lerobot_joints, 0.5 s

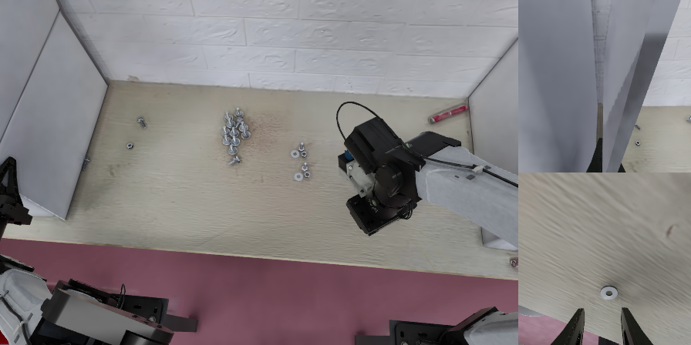R joints 34 92 55 -54 -1 1, 213 -164 37, -2 1 -100, 54 -84 -2, 36. L joints 74 44 8 35 73 2, 206 446 200, 100 1 -1, 1 -100 -1, 4. Camera -4 1 703, 41 7 -91, 9 -100 -4
{"right_j1.pos": 33.6, "right_j2.pos": 91.8, "right_j3.pos": 55.1, "right_j4.pos": -53.7, "right_j5.pos": -1.3, "right_j6.pos": 1.0, "right_grip.pos": 39, "left_j1.pos": 74.0, "left_j2.pos": 44.4, "left_j3.pos": 8.4, "left_j4.pos": 35.0, "left_j5.pos": 73.5, "left_j6.pos": 1.8, "left_grip.pos": 4}

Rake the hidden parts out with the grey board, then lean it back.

{"right_j1.pos": 33.6, "right_j2.pos": 91.8, "right_j3.pos": 55.1, "right_j4.pos": -53.7, "right_j5.pos": -1.3, "right_j6.pos": 1.0, "right_grip.pos": 38, "left_j1.pos": 73.0, "left_j2.pos": 43.4, "left_j3.pos": 7.2, "left_j4.pos": 43.0, "left_j5.pos": 79.0, "left_j6.pos": -17.2, "left_grip.pos": 0}
